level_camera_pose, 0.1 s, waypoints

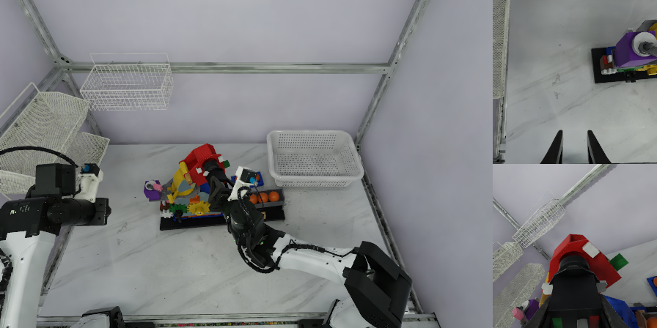R -67 609 456, -40 1 92, 76 57 32, 40. L -370 624 363, 0 85 52, 100 -1 1, 22. Camera 891, 1 76 65, 100 -1 0
R483652364460501592576557532040 L407656341500585552600499501022

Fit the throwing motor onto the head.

R483652365460501591575557533000 L408656341501585552600499500021
